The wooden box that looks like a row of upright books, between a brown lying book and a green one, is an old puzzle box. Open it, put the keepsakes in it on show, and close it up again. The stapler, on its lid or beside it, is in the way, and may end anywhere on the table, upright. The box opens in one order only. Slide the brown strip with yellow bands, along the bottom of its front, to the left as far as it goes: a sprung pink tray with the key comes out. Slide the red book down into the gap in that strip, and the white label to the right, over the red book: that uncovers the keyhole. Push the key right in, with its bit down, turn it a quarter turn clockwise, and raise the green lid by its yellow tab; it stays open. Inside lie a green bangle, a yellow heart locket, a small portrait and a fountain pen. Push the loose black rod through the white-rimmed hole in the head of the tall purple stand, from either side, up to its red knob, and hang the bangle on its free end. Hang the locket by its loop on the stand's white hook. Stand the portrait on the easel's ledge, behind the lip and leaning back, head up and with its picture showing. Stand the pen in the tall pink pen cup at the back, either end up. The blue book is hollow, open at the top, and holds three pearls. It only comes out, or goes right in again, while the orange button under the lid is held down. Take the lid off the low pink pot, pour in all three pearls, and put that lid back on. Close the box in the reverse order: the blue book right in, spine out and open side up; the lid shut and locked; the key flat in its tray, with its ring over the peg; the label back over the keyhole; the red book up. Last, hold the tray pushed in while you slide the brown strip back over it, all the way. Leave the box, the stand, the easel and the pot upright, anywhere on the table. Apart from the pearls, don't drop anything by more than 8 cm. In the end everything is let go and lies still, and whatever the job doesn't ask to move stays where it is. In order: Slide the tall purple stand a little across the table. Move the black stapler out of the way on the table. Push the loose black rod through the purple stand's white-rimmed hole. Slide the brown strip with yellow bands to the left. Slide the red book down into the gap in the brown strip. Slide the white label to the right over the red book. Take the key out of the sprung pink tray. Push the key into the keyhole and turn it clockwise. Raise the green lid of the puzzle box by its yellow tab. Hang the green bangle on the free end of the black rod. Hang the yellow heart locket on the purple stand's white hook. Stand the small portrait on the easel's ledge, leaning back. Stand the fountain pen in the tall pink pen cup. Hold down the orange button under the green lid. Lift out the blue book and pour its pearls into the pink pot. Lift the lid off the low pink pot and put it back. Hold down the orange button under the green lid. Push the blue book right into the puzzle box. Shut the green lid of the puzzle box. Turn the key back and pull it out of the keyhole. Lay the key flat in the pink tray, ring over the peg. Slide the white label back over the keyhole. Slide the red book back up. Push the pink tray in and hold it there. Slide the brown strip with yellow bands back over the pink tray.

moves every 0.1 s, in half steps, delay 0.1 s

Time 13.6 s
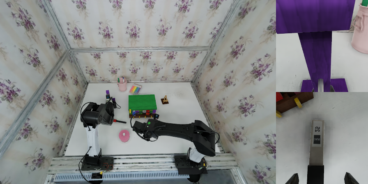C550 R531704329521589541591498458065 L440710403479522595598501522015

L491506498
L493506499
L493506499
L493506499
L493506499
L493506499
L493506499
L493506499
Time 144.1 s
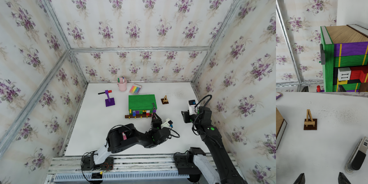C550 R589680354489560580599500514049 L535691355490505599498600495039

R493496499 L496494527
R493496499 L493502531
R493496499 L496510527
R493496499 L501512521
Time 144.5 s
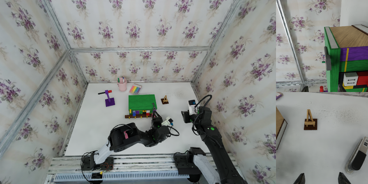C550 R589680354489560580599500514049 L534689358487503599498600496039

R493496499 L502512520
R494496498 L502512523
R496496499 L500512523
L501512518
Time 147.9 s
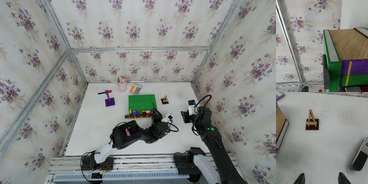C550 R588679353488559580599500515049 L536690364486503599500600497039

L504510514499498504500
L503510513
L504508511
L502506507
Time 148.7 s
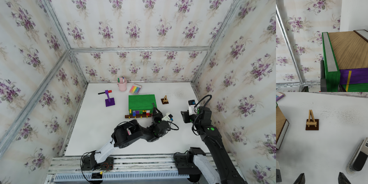C550 R588679353488559580599500515049 L536691366485503599499600497039

L499502502499500502460
L499502502499500502460
L499502502499500502484
L499502502499500502493
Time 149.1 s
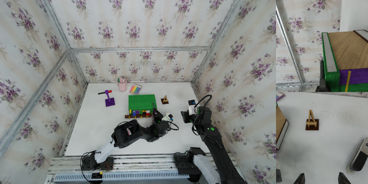C550 R588679353488559580599500515049 L536691366486503599499600497007

L499502502499500502493
L500502500499500502493
hold
hold
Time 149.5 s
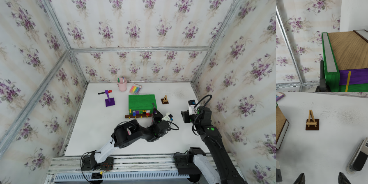C550 R588679353488559580599500515049 L537691367485503599498600497007

hold
hold
L498498496
L499494494
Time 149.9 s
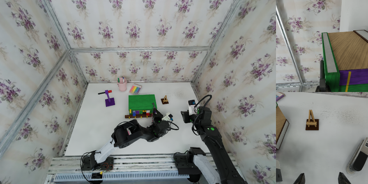C550 R588679353488559580599500515049 L537691367485503599499600497007

L498484477498504499493
L497474462498506493493
L490472436498512480493
L485470416501516467493
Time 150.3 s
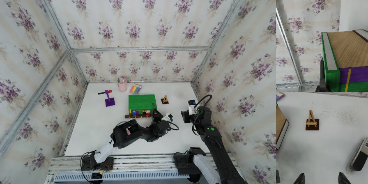C550 R588679353488559580599500515049 L535691363488506599501600495007

L485474413504516454493
L486476425504512444493
L484480443503508436493
L479482452503506433493
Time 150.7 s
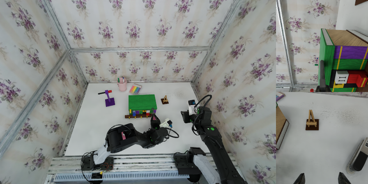C550 R588679353488559580599500515049 L532692352496508600520598493007

L479486460504504431493
L480486468504502431493
L480484476505498427493
L480482484503496426493
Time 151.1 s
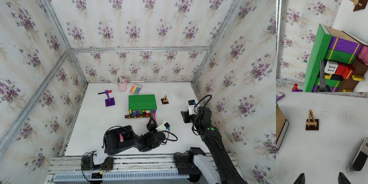C550 R588679353488559580599500515049 L529695349498509600540591493007

L479480485505496424493
L479482485505496424493
L477486487503496426493
L479486488503494426493
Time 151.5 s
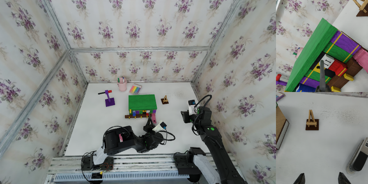C550 R588679353488559580599500515049 L525698348498510600567574494007

L479486488503494426493
L478486490505494427493
L476488488504494428493
L476488488504494428493
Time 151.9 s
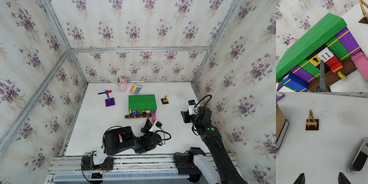C550 R588679353488559580599500515049 L522700347498511599584555496007

L478488492504494428493
L478488498507494428493
L484484507506492435493
L486482517507490444493
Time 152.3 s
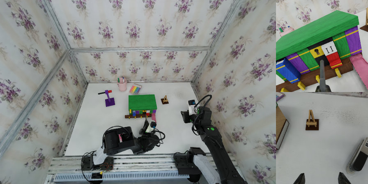C550 R588679353488559580599500515049 L519702347498511599596526499007

L489484520507490457493
L493486518506490467493
L497488516505492471493
L499492517504492475493
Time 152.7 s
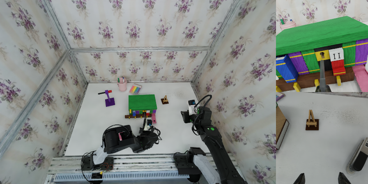C550 R588679353488559580599500515049 L518701350495510599599513503007

L497492513505494481493
L497494510504494485493
L498494509503496487493
L501492506504496488493
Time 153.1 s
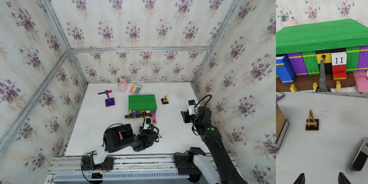C550 R588679353488559580599500515049 L518701352494510599600506506007

L500492503503496493493
L500494500502498494493
L498494499502498494493
L498494499
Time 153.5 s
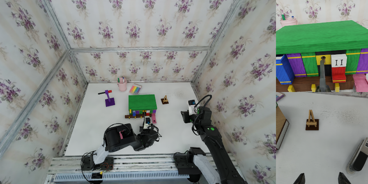C550 R588679353488559580599500515049 L518701352493510599600504506007

L498494499
L498494499
L498494499
L498494499
L498494499
L498494499
L498494499
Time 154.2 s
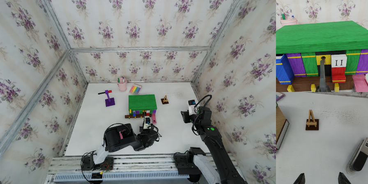C550 R588679353488559580599500515049 L518701352493510599600503506007

L498494499
L497496500
L498496499
hold
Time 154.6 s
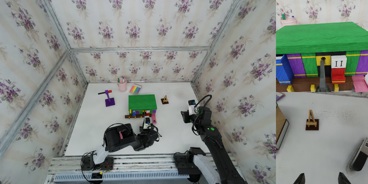C550 R588679353488559580599500515049 L518701353493509599600502507007

hold
hold
hold
hold
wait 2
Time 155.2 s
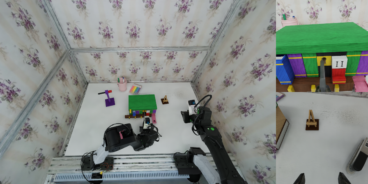C550 R588679353488559580599500515049 L518701353493509599600502507007

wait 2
L500500500
L500500503
L502502504500502500493
L503502505500504500493
L502504507
L502506507500506500493
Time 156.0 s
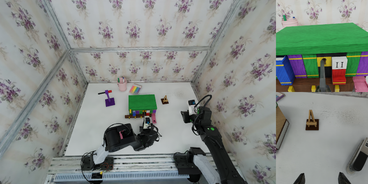C550 R588679353488559580599500515049 L518700353493509599600502507007

L502508507
L501512506
L499514504497504503493
L499516504497504503493
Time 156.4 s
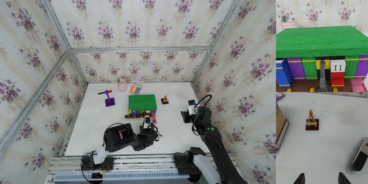C550 R588679353488559580599500515049 L518699353494508599600500506007

L499518504496504505493
L499518504496504505493
L497518503496504505493
L499518504496504505493
L499518504496504505493
L499518504496504505494
L497518503496504505493
L497518503496504505493
L497516503
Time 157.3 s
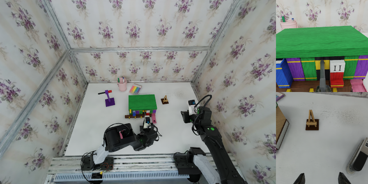C550 R588679353488559580599500515049 L518699353494508600600500506007

L497516500
L496516502
L496516502
L496516502
L496516502
L496516502
L497514500
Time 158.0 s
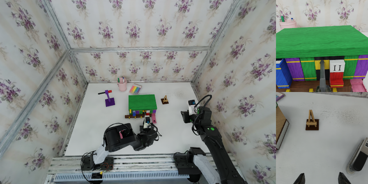C550 R588679353488559580599500515049 L518700353495508600600501505007

L498512499
L500508500
L500506500
L500504500
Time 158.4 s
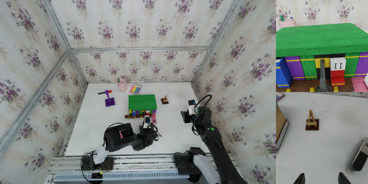C550 R588679353488559580599500515049 L518701353495509599600503505007

L498504499
L498504499
L498504499
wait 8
L500500503
L501500506
L500500510
L500498516
L501496518
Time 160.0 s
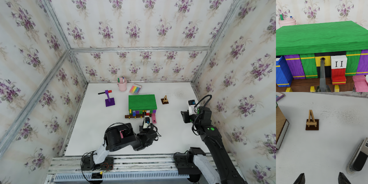C550 R588679353488559580599500515049 L518702354496510599600503504007

L500496523
L500494523
L500500500500500500494
hold
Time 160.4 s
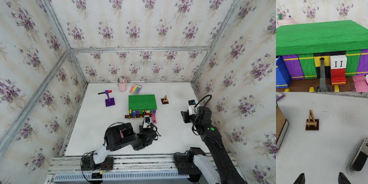C550 R588679353488559580599500515049 L518702354496510599600503504007

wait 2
L500500500
L500498500
L500496497
L499494494500498500494
L501492493
L501490493
L501488493
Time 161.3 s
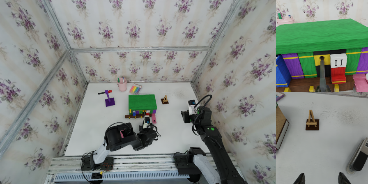C550 R588679353488559580599500515049 L518703354496511599600504503007

L498484496
L500484497504496495494
L500482497504496495494
L501482496504496495494
L501482496504496495494
L500482497504496495494
L500482497504496495494
L500482497504496495494
L501482496504496495494
L500482497504496495494
L500482497504496495494
L500482497504496495494
L501482496504496495494
L500482497504496495494
L498482499504496495494
L498482499504496495494
L498482499504496495494
L498482499504496495494
L498482499504496495494
L498484499504496495494
L498484499504496495494
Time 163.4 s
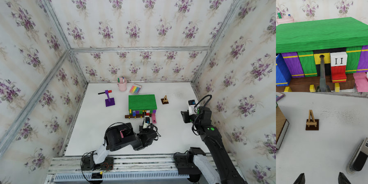C550 R588679353488559580599500515049 L518703354496511599600505503007

L498484499504496495494
L497486500504498495494
L499486502
L500486500
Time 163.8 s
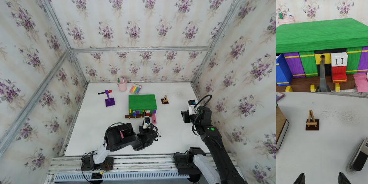C550 R588679353488559580599500515049 L518703354495510599600504504007

L500488500
L500490500
L500490500
L501490498
L500490500
L500492500
L500492500
L500490500
L500492500
L500492500
L501492498
L500492500
L500492500
L500492500
L501492498
L500492500
L500492500
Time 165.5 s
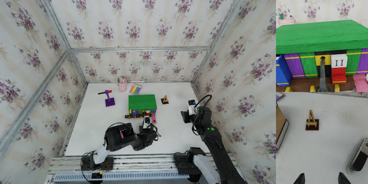C550 R588679353488559580599500515049 L518702354495510599600503504007

L500492500
L500492500
L500492500
L500494500
L500494500
L501494498
L501494498
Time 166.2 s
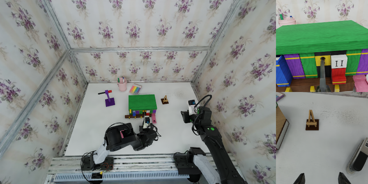C550 R588679353488559580599500515049 L518702354495509599600503505007

L501492498
L500492500
L500492500
L500494500
L503494500
L503496500
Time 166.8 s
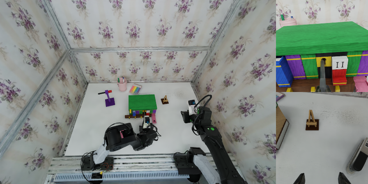C550 R588679353488559580599500515049 L517701354494509599600503505007

L503496500
L503496500
L503496500
L503496500
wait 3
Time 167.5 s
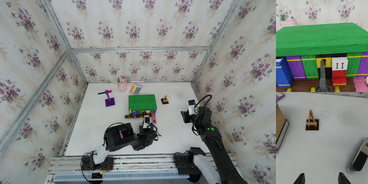C550 R588679353488559580599500515049 L517701354494509599600502505007

hold
hold
L503502500
L504502498
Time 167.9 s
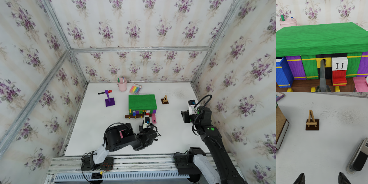C550 R588679353488559580599500515049 L518701354495509599600502505007

L504502498
L504502498
L504502498
L504502498
L503502500
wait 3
L503500503
hold
L503500503
L502502504
L502502504
L502502507
L502502504
L502504504
L503504503
L503504503
L503504503
L503504503
L500504503
L502504501
L502506501
L502506501
L502506501
L502506501
L502506501
L502504501
L502506501
L502504501
L502504501
L502504501
L502504501
L502504501
L502504501
L500504500
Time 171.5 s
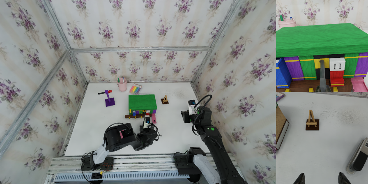C550 R588679353488559580599500515049 L519701354495509599600502504007

L500504500
L500504500
L500504500
L500504500
L500504500
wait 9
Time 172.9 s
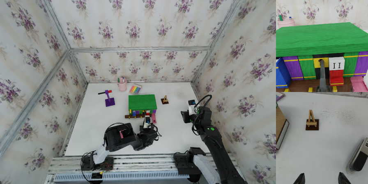C550 R588679353488559580599500515049 L519701354496509599600502504007

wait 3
L497502500
L496502499
L496502499
L496502499
L496502499
L496502499
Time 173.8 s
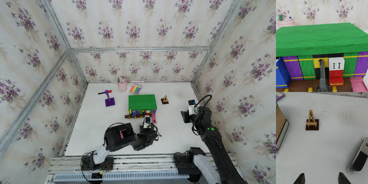C550 R588679353488559580599500515049 L519701354496509600600502504007

L496502499
L496502499
L496502499
L496502499
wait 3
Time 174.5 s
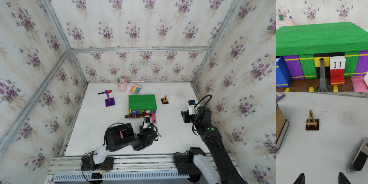C550 R588679353488559580599500515049 L518701354496509599600502504007

hold
L499498502
L499498504
L498500509
L499498514
L499500520
L500500523
L502500520
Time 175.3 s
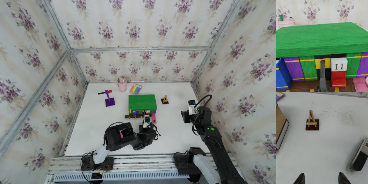C550 R588679353488559580599500515049 L518701355496509599600502504007

L501498521
L501500524498498499494
L501500521
L501500521
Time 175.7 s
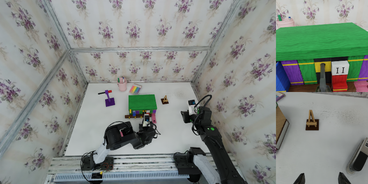C550 R588679353488559580599500515049 L518701358496510599600502504007

L501502521
L502502520
L502502517
L503500513
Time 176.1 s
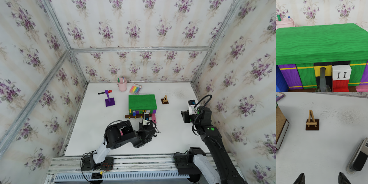C550 R588679353488559580599500515049 L518701359496510599600501504007

L502500510
L502500510
L502500510
L502500510
L500500500
hold
